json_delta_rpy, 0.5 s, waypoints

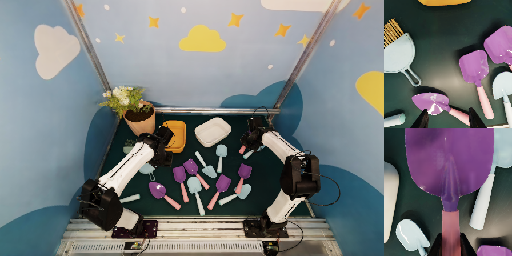R 416 -282 106, 37 -1 -93, -59 -78 -23, 21. L 263 186 153, 17 -8 -98, -7 -100 6, 44. Camera -116 70 872, 65 -3 -76, 0 -100 3

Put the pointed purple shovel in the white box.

{"right": {"position": {"x": 115.8, "y": 166.6, "z": 7.9}, "rotation": {"roll": 8.7, "pitch": -8.6, "yaw": -13.1}, "grip": 0.08}, "left": {"position": {"x": -0.2, "y": 0.0, "z": 0.0}}}
